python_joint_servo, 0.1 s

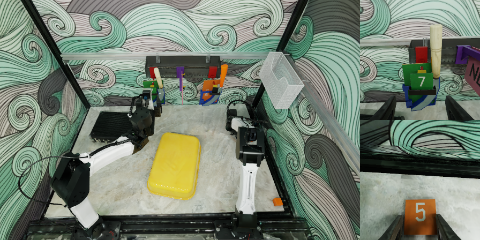R joints -5 138 101 -42 44 73, 475 -464 14, 8 -70 -71, -99 -11 0, 41. L joints -36 100 74 32 -38 6, 483 80 343, 100 3 6, 3 -100 -5, 63. Camera -126 -55 908, 64 0 -77, -1 -100 0
right.servo_j([-0.093, 2.404, 1.771, -0.739, 0.765, 1.280])
right.gripper.move(0.041)
left.servo_j([-0.632, 1.745, 1.296, 0.551, -0.665, 0.100])
left.gripper.move(0.063)

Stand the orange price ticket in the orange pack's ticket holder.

right.servo_j([-0.059, 2.331, 1.750, -0.821, 0.757, 1.323])
right.gripper.move(0.000)
left.gripper.move(0.064)
